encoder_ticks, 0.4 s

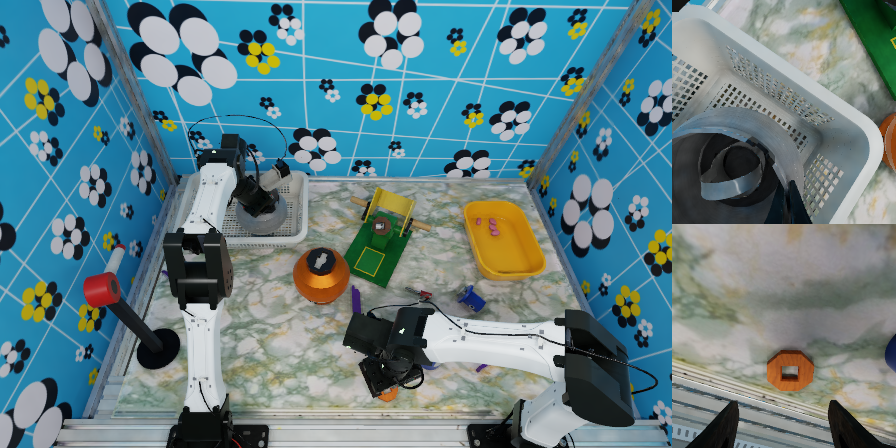R joints 68 95 64 -58 0 46, 110 -35 63, 1 3 -100, 38 -93 -2, 65. L joints 1 135 133 -71 25 50, 521 239 129, 26 -41 -88, -80 -59 3, 5. Camera -126 86 876, 62 -2 -78, -1 -100 2
2823,3128,2779,1393,2052,2570,65,2054,3584,3560,1242,2329,2617,5

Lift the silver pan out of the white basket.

2822,3137,2779,1390,2050,2576,65,2054,3544,3641,1235,2343,2624,0
